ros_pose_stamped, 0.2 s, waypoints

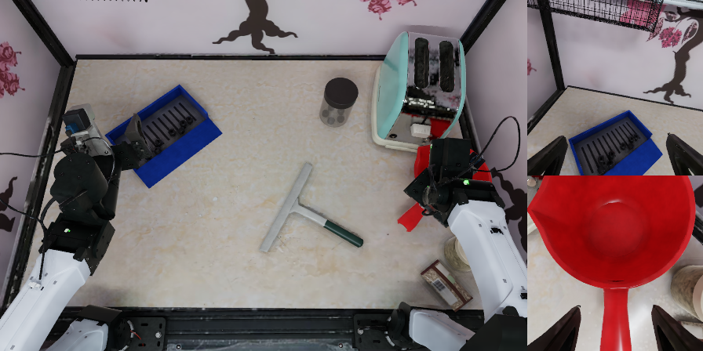R 270 -383 113, 29 -32 -90, -73 -68 0, 65. L 369 279 267, 98 9 -18, 11 -98 14, 93. Camera -1 -4 875, 40 -1 -92, -1 -100 0
right_pose: {position: {x: 0.2696, y: -0.3828, z: 0.1135}, orientation: {x: 0.893, y: -0.391, z: 0.204, w: 0.088}}
right_gripper: {position: 0.0646}
left_pose: {position: {x: 0.3692, y: 0.2790, z: 0.2669}, orientation: {x: 0.762, y: 0.089, z: 0.641, w: 0.017}}
left_gripper: {position: 0.0932}

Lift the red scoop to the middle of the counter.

right_pose: {position: {x: 0.2696, y: -0.3832, z: 0.1134}, orientation: {x: 0.893, y: -0.392, z: 0.204, w: 0.089}}
right_gripper: {position: 0.0652}
